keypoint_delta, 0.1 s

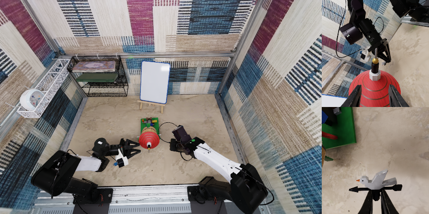R 68 818 351, -31 87 38, 94 34 -2, 9. L -133 739 305, 100 -1 8, 4 89 -46, 41. Camera 902, -1 78 62, 100 1 0

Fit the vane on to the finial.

R503497498477481509458476520 L500500500500504498500496502
